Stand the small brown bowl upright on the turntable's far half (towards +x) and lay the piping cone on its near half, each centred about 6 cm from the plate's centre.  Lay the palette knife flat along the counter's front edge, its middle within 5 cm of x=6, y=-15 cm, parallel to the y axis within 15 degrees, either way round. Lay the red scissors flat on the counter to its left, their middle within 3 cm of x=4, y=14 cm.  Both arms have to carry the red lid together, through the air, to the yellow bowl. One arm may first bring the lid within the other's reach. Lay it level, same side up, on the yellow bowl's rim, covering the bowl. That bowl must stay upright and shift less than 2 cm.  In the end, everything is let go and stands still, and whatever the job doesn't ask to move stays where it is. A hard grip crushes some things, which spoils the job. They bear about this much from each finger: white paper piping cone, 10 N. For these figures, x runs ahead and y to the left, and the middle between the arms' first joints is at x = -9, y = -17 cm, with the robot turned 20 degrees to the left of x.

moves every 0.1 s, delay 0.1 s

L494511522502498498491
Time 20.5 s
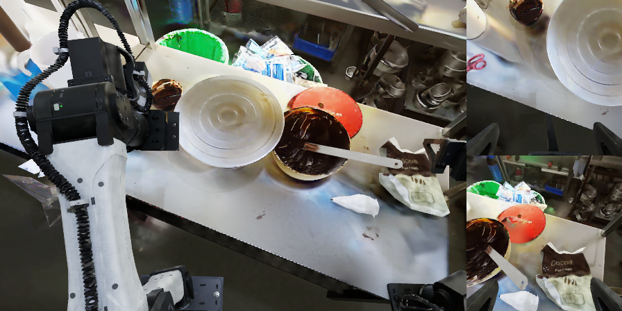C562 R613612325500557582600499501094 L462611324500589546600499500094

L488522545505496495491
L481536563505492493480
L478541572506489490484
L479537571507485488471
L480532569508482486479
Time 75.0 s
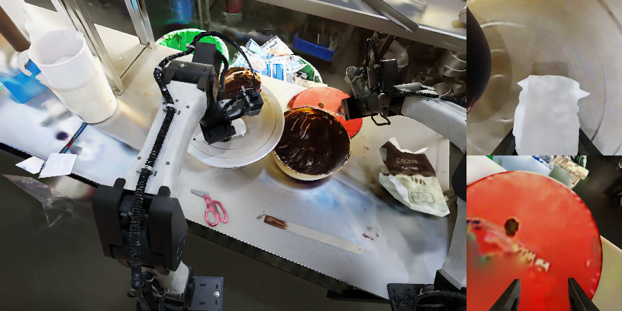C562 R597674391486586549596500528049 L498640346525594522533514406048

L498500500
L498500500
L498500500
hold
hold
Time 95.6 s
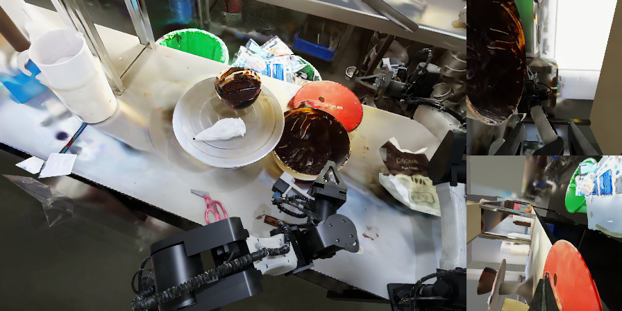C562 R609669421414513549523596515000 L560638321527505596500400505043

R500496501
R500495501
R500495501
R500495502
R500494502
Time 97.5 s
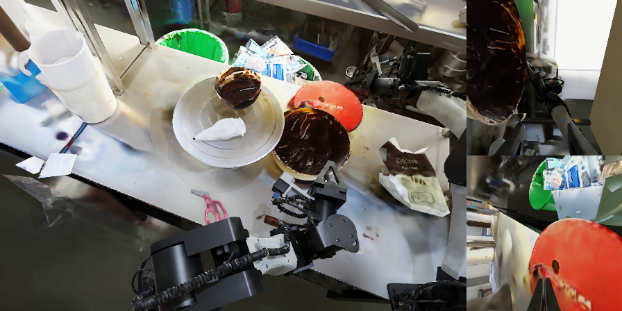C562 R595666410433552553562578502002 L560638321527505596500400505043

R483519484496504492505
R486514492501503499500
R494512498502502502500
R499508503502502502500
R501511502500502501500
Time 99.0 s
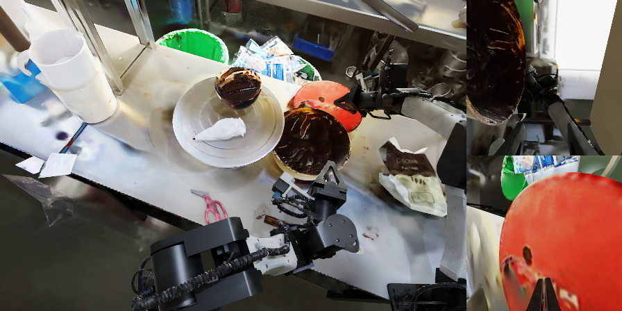C562 R594681406443566548572569490003 L560638321527505596500400505043

R506525501493497504500
R502524499493497504500
R500524497494497504500
R499523494494498503500
R499523493494498503500
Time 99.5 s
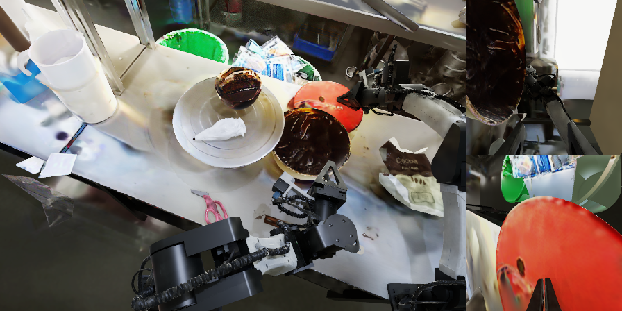C562 R596682408442566547571569490003 L560638321527505596500400505043

R499523493494498503500
R499523493494498503500
R499523493494498503500
R499523493493498503500
R499522492493499503500
R499522491493500501500
R500522491494500500500
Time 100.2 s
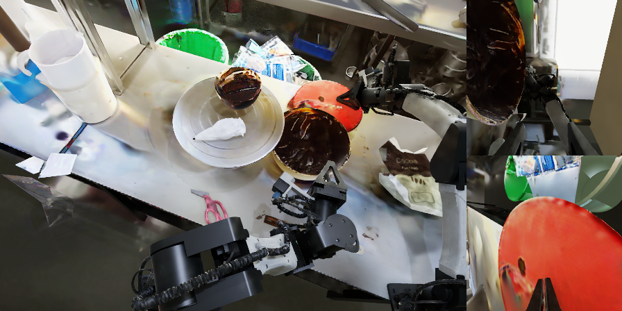C562 R596682409439564546569572492003 L560638321527505596500400505043

R500521491494501500500
R500521492494501499500
R499521491494501499500
R500521491494501499500
R500495495499500498500
R500468499504499496500
R499460498506497487506
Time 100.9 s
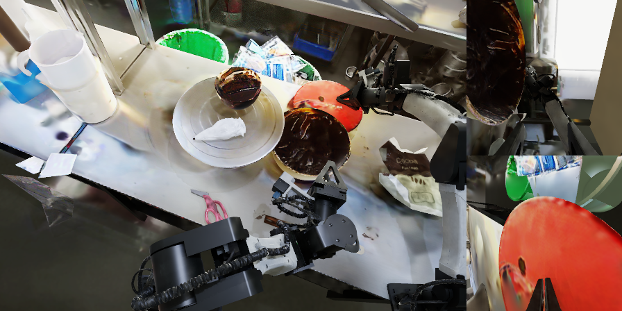C562 R596682409438564546569572493003 L560638321527505596500400505043

R498452497509496478506
R499453496512493468509
R496455496515491462507
R494461494516488460509
R496467492515488460506
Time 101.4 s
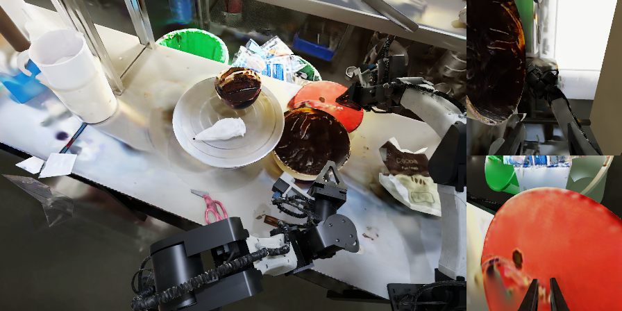C562 R594681405456579543588547505016 L560638321527505596500400505043

R496465496517488461509
R497461500519489463506
R496459503519491468507
R494457504519492473505
R494457507518495481505
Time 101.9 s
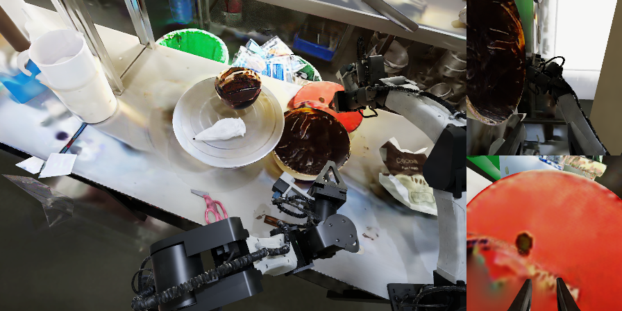C562 R590682400480586546596508526028 L560638321527505596500400505043

R494456509516497488500
R495461509514500496500
R495467508513502500500
R497490502507502500500
R498512496501502499500
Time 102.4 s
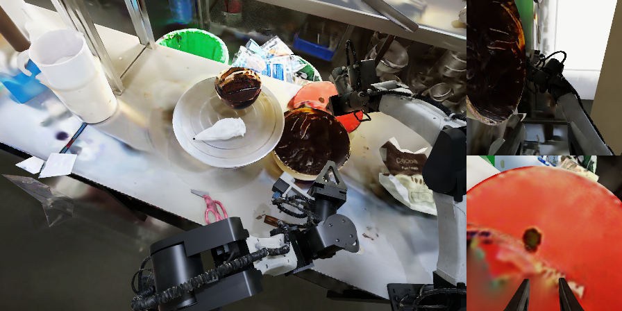C562 R589682400485585550595499530030 L560638321527505596500400505043

R501522486494502497500
R504533474488502495500
R505536471486502495500
R505538470486502495500
R508533477487501496500
R510527484489500497500
R513527487488500498500
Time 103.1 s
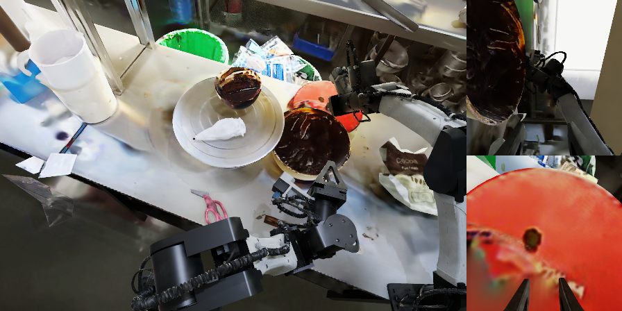C562 R589682400485585551595499530030 L560638321527505596500400505043

R514528489488499499500
R519528492489499499500
R523528494490500498500
R525528495490502498500
R526528495490503498500
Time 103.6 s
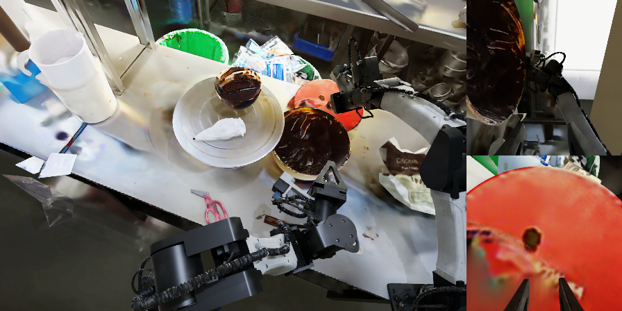C562 R590682403482585549594501533030 L560638321527505596500400505043

R523528493490503497500
R520528490490503497500
R517528487490503497500
R515528486490503497500
R515528486491504497500
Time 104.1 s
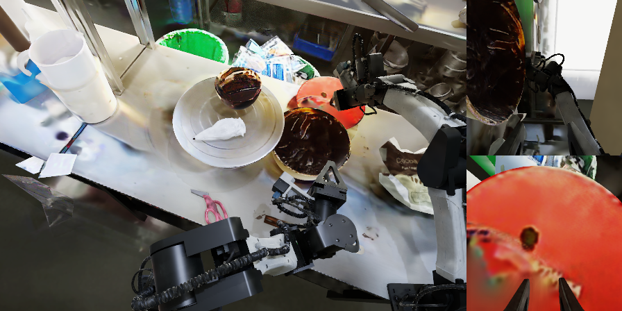C562 R593682406481585549594502534030 L560638321527505596500400505043

R515528486491504497500
R515528486491504497500
R515528486491504497500
R515528486491504497500
R515528486491504497500
R518527488491504497500
R522526490491503497500
R525526491491503497500
R527526492491504497500
R525527491491504497500
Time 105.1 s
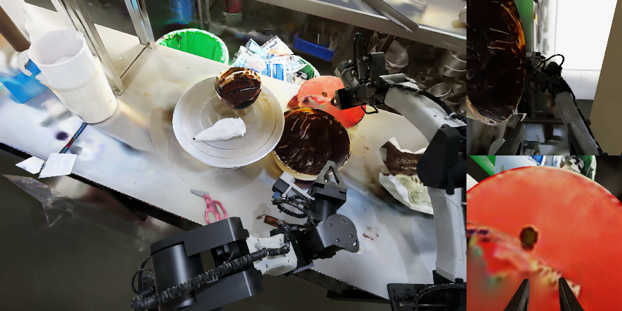C562 R595682407480585549594502534030 L560638321527505596500400505043

R523526490491504497500
R520526488491504497500
R518526487491504497500
R516526486491504497500
R517526487491504496500
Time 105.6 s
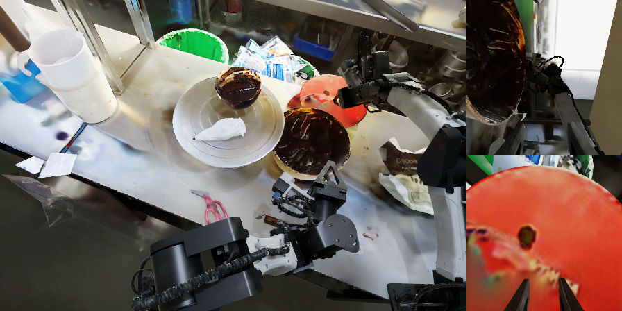C562 R597682408480585549594502535030 L560638321527505596500400505043

R517526486491504496500
R516526487491504497500
R516526486491505497500
R517526486491505497500
R506497491496501498500
R495468496501498500500
R493452497502498503500
R491437500504498506500
R500428514509503517509
R511428523512508527509
R525456530510512536519
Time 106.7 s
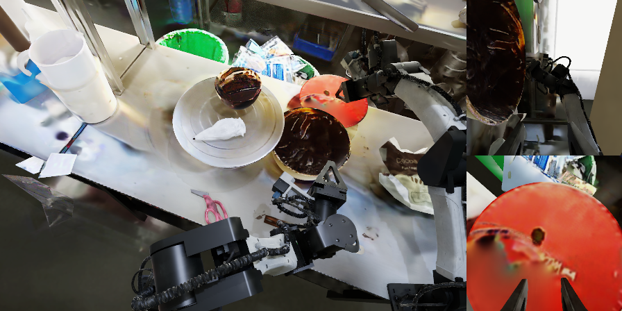C562 R596669408472583549593511535039 L560638321527505596500400505043

R534480535509514541515
R534482541512515542524
R529482540513514542517
R524477539514513542524
R523470540515513542516
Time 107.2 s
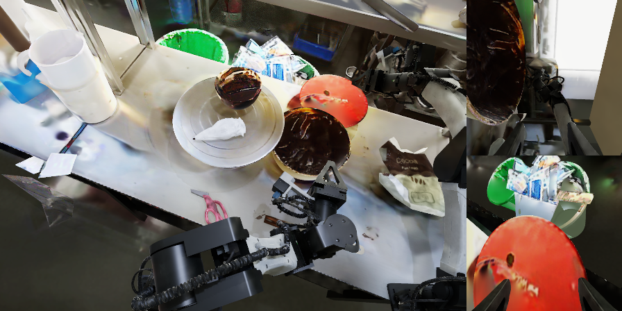C562 R614672418453567558586548514073 L560638321527505596500400505043

R519458539517512541516
R516450537517510541508
R512447532515509541506
R508447527514507540500
R503454520513504534500
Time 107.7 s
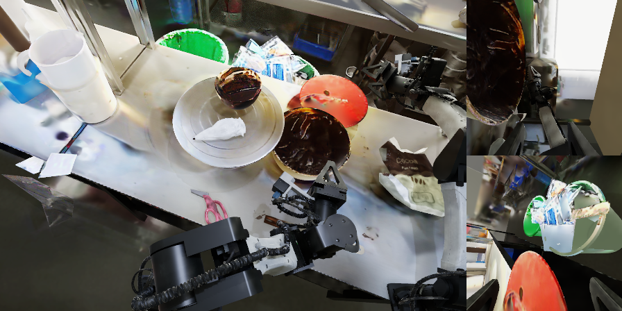C562 R623674429441539571555583501094 L560638321527505596500400505043

R501460516513502527500
R498473510511499517500
R497483505510497508500
R498488502508496503500
R499489501507496501500
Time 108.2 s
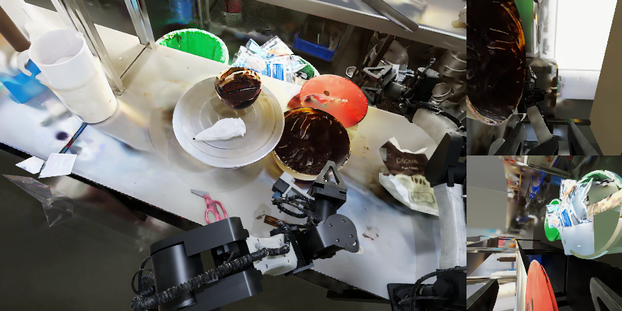C562 R622682431436525572531595495094 L560638321527505596500400505043

R500483503508497500500
R501478504508498499500
R501472505509498499500
R501469506509499498500
R501468506510499498500
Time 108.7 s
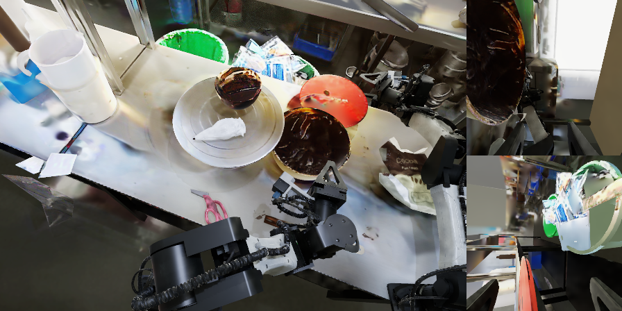C562 R622685431434525571530595494094 L560638321527505596500400505043

R502470506509499498500
R502470506509499499500
R502470506509499499500
R501474504508499499500
R501479503507499499500
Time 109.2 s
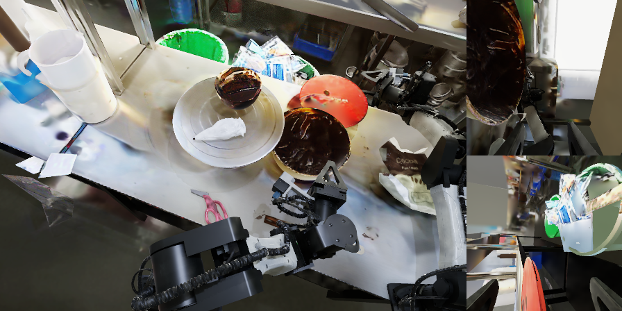C562 R622683431434523571531595497094 L560638321527505596500400505043

R501481503506500499500
R501483503505500499500
R500486502504500499500
R500488502
R500489501
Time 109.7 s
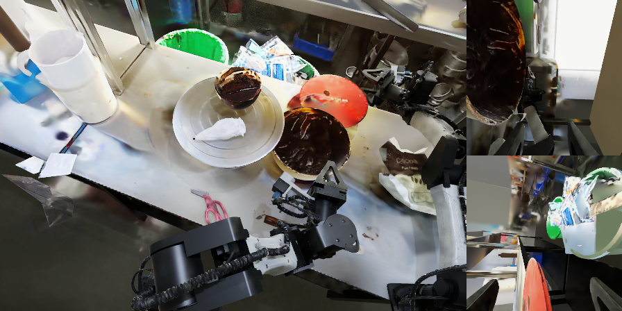C562 R622681432433521572531595501094 L560638321527505596500400505043

R500490501
R500491501
R500491501
R500492501
R500493500
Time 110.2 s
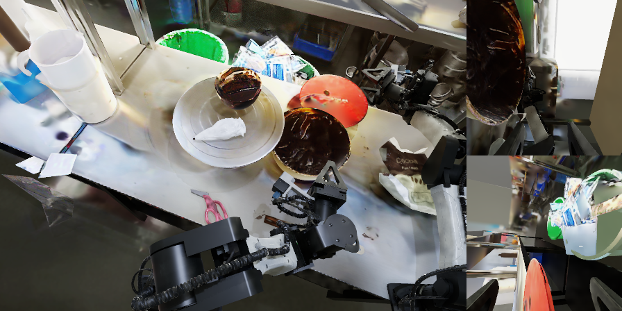C562 R622679432433520572531595502094 L560638321527505596500400505043

R500497500
hold
R500506499
R500508499
R500507499
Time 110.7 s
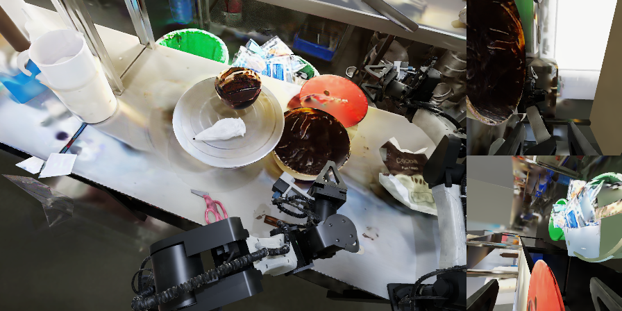C562 R622676432434519572532595504094 L560638321527505596500400505043

R500507499
R500508499
R496513495496497502500
R492519490495495503500
R489518488495492504500
R488517487496491504500
R491502491499492503500
R493496495501494502500
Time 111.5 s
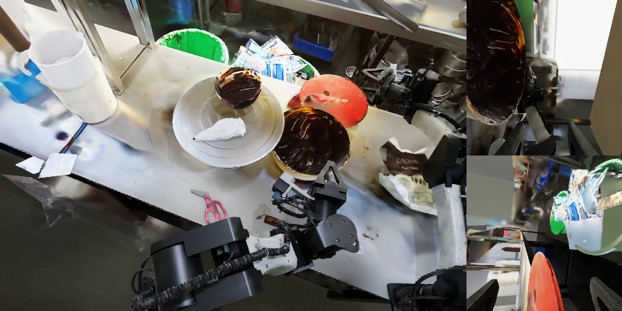C562 R620678429428519567529596504094 L560638321527505596500400505043

R496498497501496501500
R498499499
R499499500
hold
hold
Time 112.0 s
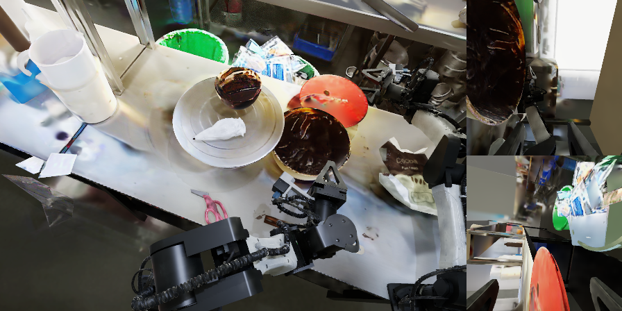C562 R619677429426518565528596505094 L560638321527505596500400505043

hold
R500503500
R500508499
R500511498497500501500
R500511499497500501500
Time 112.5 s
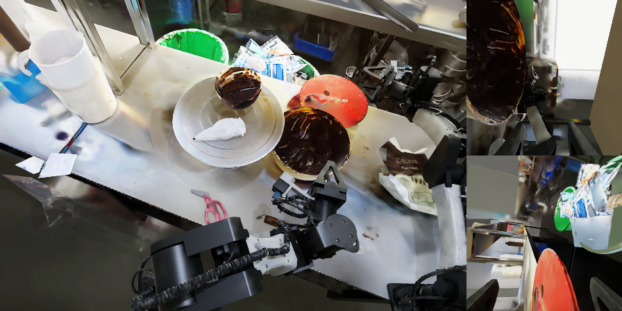C562 R619675429425516565528596508094 L560638321527505596500400505043

R500510499
R500510499
R500510499
R499508499
R500505499
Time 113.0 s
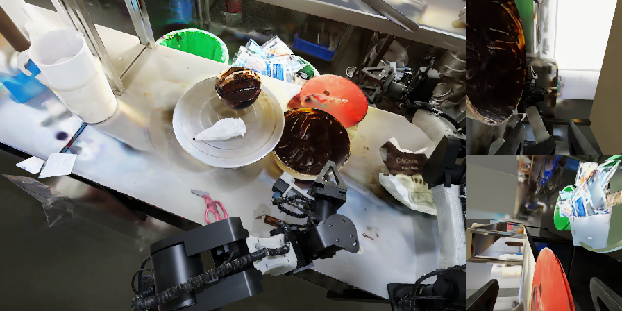C562 R619677429425517564527596506094 L560638321527505596500400505043

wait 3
R499505499
R499509498498500501500
R497508496498498501500
R495507495498497502500
R492506491499494503500
R490505488499491503500
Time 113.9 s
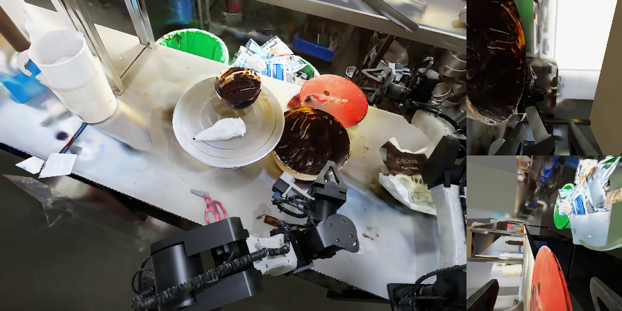C562 R618677428424517562526596507094 L560638321527505596500400505043

R488503486499490504500
R488501485500489504500
R489500487500490503500
R491498489500492503500
R493499492500494502500
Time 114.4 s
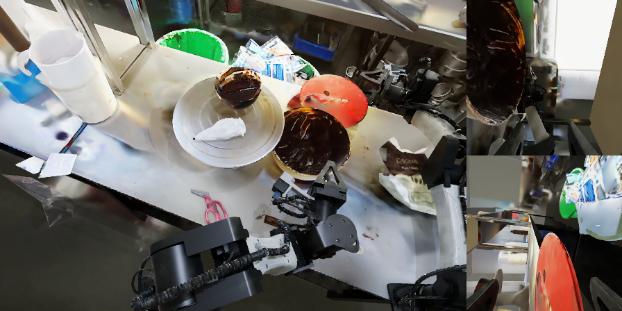C562 R615676424417513553522597509094 L560638321527505596500400505043

R495500494500495502500
R496500495500497501500
R497501497
R498501498
R498501499
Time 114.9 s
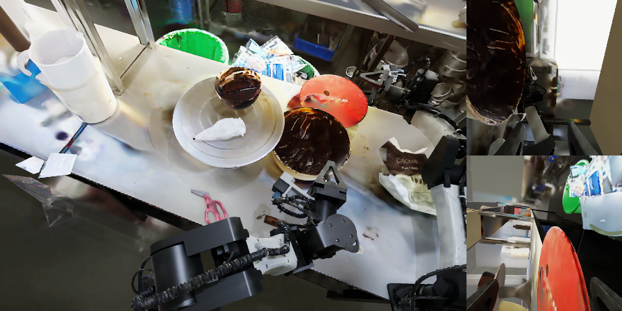C562 R614676422415512551520597510094 L560638321527505596500400505043

R499501499
hold
hold
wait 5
R499499500500500500495
R499499500500500500495
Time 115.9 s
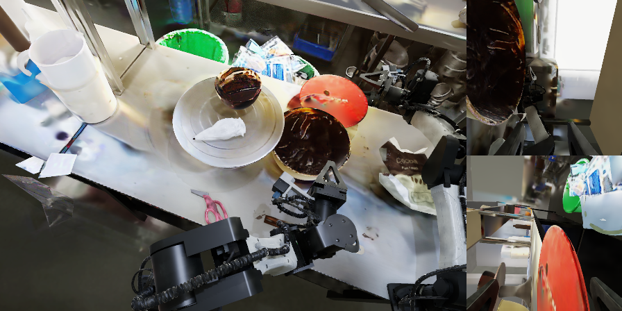C562 R614676422414512550520598510092 L560638321527505596500400505043

R499498500500500501491
R499495501501500501491
R499494501501500501491
R499494501500500501491
R499494500500500502491
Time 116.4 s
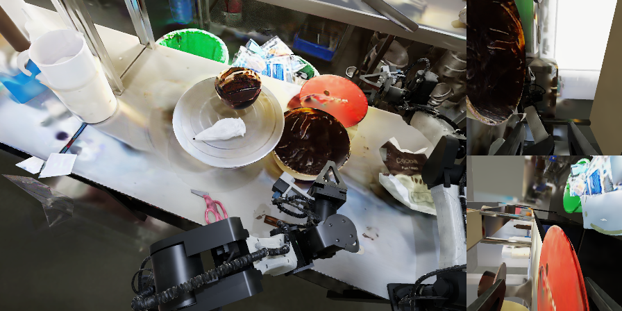C562 R614676422414512550519598510076 L560638321527505596500400505043

R499493500499500502491
R499493500499499502491
R499489501500499502491
R499488501501499502491
R499488502501499501491
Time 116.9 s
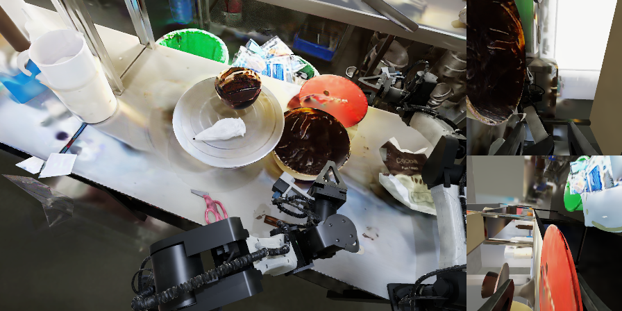C562 R613677422414511550516599506059 L560638321527505596500400505043

R500489502502500500491
R500489502502500500491
R500490502502500500491
R500490502502500500491
R500490502503500500491
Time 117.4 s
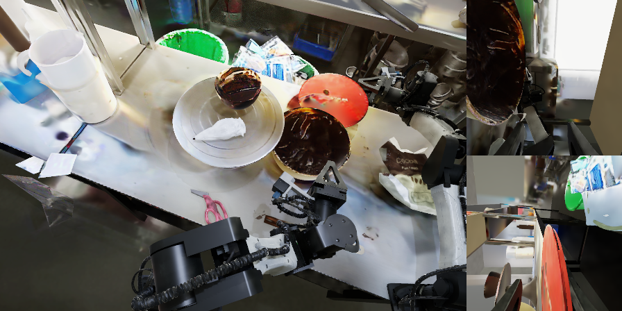C562 R613677422414511549515599505042 L560638321527505596500400505043

R500490502503500499491
R500491502503500499491
R500492502502500499491
R500494501502500500491
R500497500501500500491
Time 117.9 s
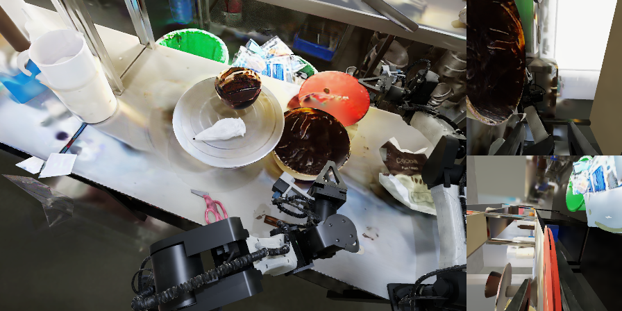C562 R613674422414510550515599508025 L560638321527505596500400505043

R499500500500500500493
hold
hold
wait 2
R500500500499500500495
R500500500499500500495
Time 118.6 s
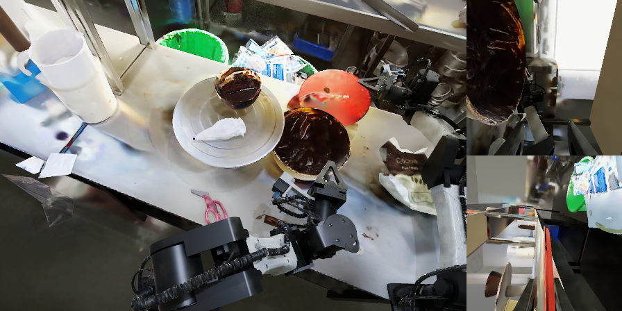C562 R613674422414509550515598508017 L560638321527505596500400505043

R500501500499500500493
hold
hold
hold
hold
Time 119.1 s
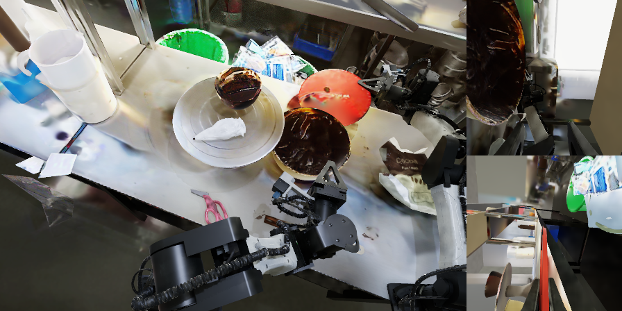C562 R613674422414510550515599507009 L560638321527505596500400505043

hold
R500499500501500500495
R500498500501500500495
R500498500501500500495
R500498500501500500495
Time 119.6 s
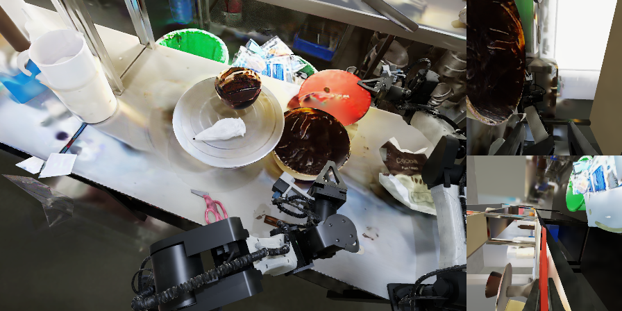C562 R613675422414510550515599507008 L560638321527505596500400505043

R500498500501500500495
R501498500501500500506
hold
hold
hold
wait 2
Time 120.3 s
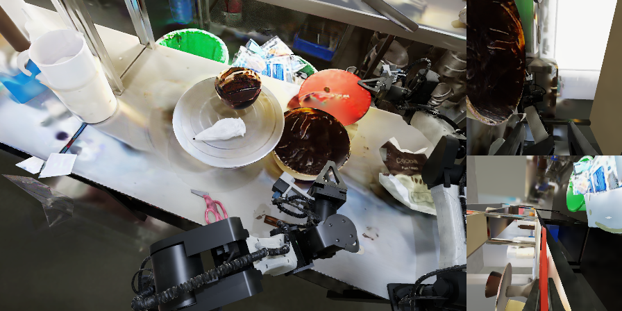C562 R613674422414510550515599508008 L560638321527505596500400505043

hold
hold
R503480503504504502500
R507459505508509504500
R507451503507510507500
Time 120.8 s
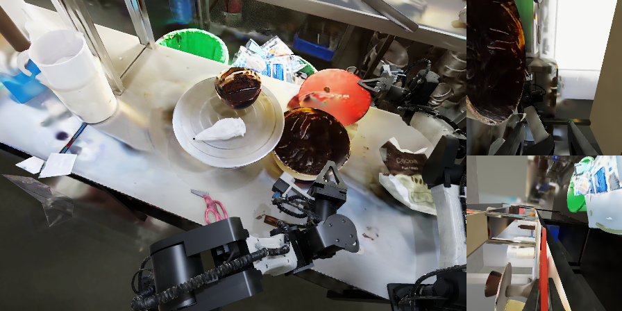C562 R613675421414508550513599507008 L560638321527505596500400505043

R508441503508511507500
R506457501505508506500
R504482499500505505500
R503504499496503504500
R502518498492503504500
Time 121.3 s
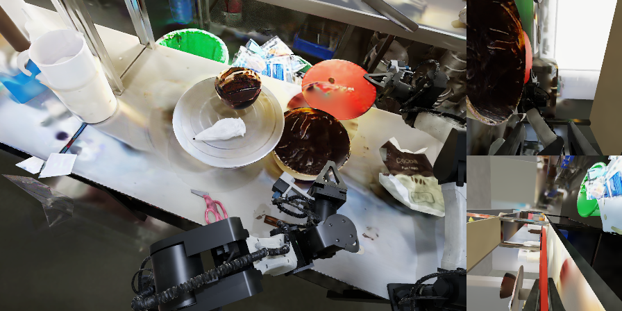C562 R614665420416501554508599510008 L560638321527505596500400505043

R503514499494503503500
R503511501495503502500
R503505503497503501500
R504503503498503501500
R504504503498503501500
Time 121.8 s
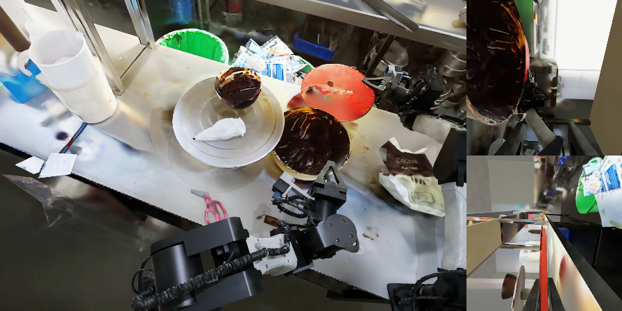C562 R613668419416502554505600505008 L560638321527505596500400505043

R504504503498503501500
R503504503499503501500
R503503503
R503503502
R503504502
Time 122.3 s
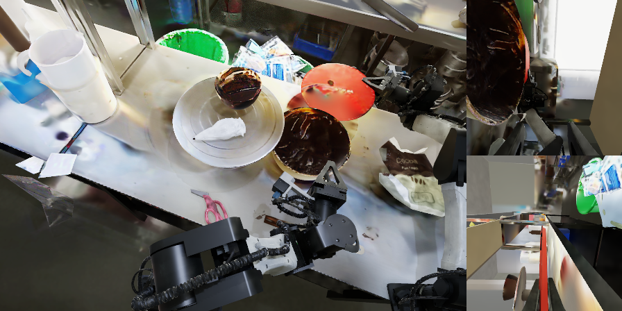C562 R614667419416502555505600504008 L560638321527505596500400505043

R502505501
R501504500
R501505500
R501505500
R500504500
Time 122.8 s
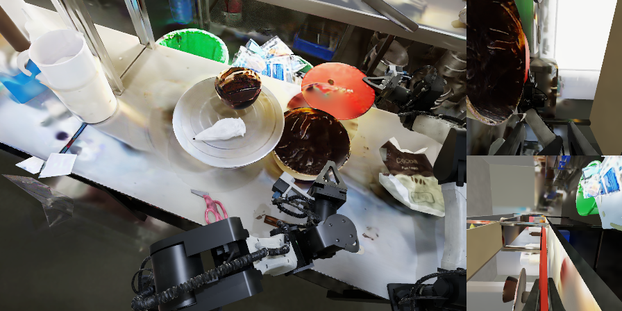C562 R614667420417502556505600504008 L560638321527505596500400505043

R500504500
R501503500
R501504499
R500504500
R500503500
R500503499
R499503499
R499503499
R499503499
R499503500
R505494496500506501500 L506500506500500501500
R510483492501513501500 L513501513501501502500
R514464486502518502500 L521502518
R517438484505520502500 L526505521501501503500
R518425484508522501500 L527508521501500505500
R519415484511523500500 L527509521500500505500
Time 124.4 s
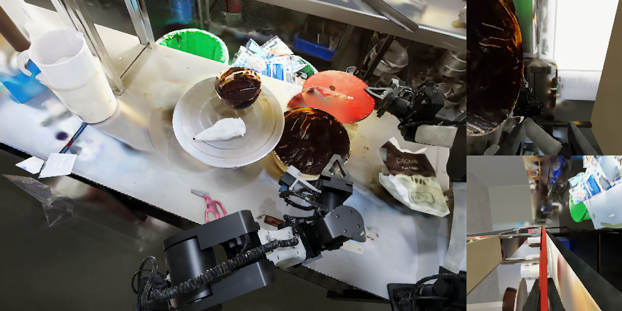C562 R617672412427506568502600493008 L564637326526504597500400505043

R515414482512524500500 L527511522500499506495
R510420480512524499500 L525514522499499507495
R508431477511525499500 L525515522499499508500
R507440476510525499500 L525515522499499507500
R504445475510524499500 L525514523500499506500
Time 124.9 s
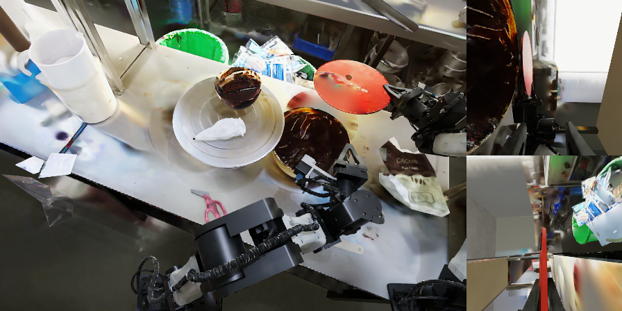C562 R624656401454507588500600492008 L574638335523504597501400504039

R504446474510525499500 L524514523500498506500
R505447473511525499500 L523514523500498506500
R506448472511526499500 L522514523499497506500
R506449471511526499500 L521514523499496506500
R506451470511526499500 L520515524499496506500
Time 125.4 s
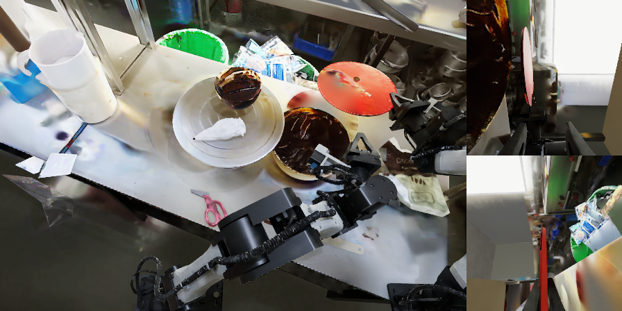C562 R624653389481510598501600490008 L583639344520502598501400502039

R507452469511526499500 L518517524499495507500
R507453469510526499500 L517518524499495507500
R506457469509524499500 L515518522499495507500
R505461470508522499500 L513517520499495506500
R503464476508516500500 L509509514499496504500
